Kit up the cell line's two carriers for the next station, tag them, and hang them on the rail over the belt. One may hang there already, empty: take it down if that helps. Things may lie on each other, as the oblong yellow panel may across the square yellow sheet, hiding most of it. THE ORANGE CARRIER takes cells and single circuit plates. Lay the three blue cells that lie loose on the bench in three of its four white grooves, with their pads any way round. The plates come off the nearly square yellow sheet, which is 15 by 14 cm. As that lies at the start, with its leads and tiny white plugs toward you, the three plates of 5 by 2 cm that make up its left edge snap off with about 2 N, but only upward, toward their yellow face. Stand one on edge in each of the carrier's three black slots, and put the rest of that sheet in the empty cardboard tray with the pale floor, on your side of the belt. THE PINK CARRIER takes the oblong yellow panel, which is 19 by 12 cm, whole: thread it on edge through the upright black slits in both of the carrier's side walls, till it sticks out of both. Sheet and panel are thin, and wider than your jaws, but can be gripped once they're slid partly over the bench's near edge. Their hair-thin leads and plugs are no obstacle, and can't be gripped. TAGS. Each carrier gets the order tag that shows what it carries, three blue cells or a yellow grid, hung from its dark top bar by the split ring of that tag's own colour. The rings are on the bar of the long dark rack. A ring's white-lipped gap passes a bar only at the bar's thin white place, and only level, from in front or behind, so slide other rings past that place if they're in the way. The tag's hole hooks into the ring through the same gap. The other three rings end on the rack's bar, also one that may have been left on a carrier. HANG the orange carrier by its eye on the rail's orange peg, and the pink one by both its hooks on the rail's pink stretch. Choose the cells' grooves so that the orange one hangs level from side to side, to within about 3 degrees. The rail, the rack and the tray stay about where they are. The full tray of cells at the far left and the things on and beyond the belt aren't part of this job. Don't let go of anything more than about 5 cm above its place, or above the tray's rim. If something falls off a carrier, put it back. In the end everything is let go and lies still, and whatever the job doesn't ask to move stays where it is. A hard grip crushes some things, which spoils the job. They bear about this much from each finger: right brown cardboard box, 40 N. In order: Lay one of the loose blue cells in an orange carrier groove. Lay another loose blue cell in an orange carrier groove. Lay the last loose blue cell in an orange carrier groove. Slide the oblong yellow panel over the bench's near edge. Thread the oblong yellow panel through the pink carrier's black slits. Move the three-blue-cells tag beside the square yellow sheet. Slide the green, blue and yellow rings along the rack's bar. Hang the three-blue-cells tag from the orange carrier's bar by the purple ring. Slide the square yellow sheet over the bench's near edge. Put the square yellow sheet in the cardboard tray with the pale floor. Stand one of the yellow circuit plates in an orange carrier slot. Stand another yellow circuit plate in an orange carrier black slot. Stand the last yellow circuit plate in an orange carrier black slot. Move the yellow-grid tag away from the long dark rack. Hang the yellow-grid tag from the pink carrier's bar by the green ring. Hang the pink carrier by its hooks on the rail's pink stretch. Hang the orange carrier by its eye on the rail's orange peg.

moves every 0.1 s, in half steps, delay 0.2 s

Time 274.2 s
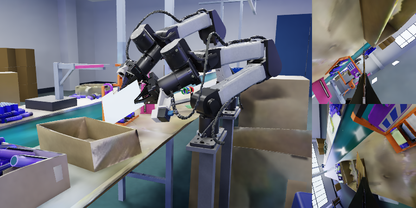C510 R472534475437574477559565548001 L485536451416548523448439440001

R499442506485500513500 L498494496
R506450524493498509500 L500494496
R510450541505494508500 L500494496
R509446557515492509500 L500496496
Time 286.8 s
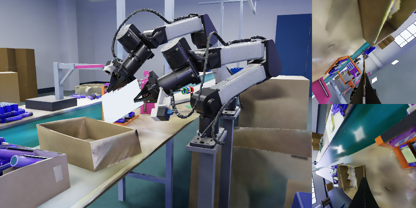C510 R460532476437575479552561560001 L484535450415548522449438440001

R487484491469516509500
R492488495463520511500
R496482500463520511500 L498492502
R499474506469518511500 L497482506501504506499
R498460504473516512500 L496484502
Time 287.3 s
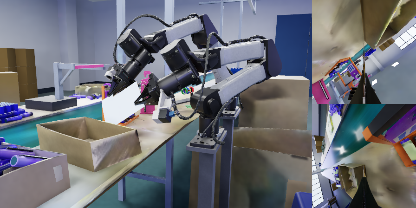C510 R462538476437574477557564551001 L485537450416550522448439440001

R494440499477510516500 L498488496
R492428495481504518500 L497488494
R495432510487500515500 L497490494
R502442526495498510500 L500494496
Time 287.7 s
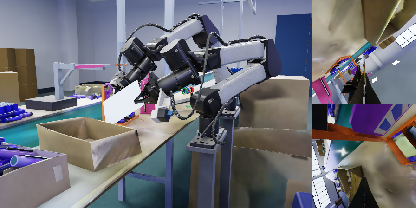C510 R463541476437574476560566545001 L485535451416548524448439440001

R502436546507494511500
R495428561518492517500
R491404575535492531500
R487386583546492544500
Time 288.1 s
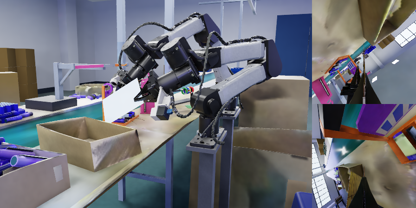C510 R464539479437574475558565549001 L484534451415547524449438441001

R509400580563490553500
R531422574573486558500
R533452581581488559500
R529462576584486561500
